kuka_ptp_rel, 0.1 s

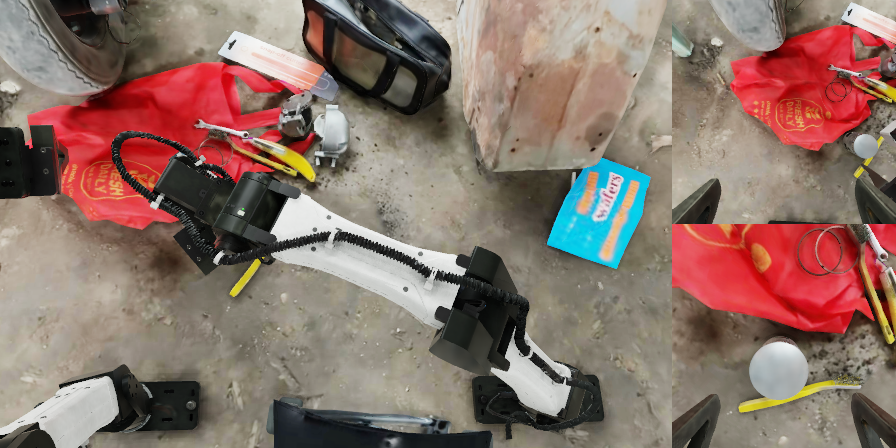R joints 65 134 127 -63 9 22, 255 162 113, 29 24 -93, 65 -76 1, 94. L joints 13 76 99 -84 5 11, 270 361 312, 49 3 -87, 3 -100 -1, 94. Camera 32 38 834, 29 -5 -96, -2 -100 4

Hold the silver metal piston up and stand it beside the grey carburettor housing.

; hold
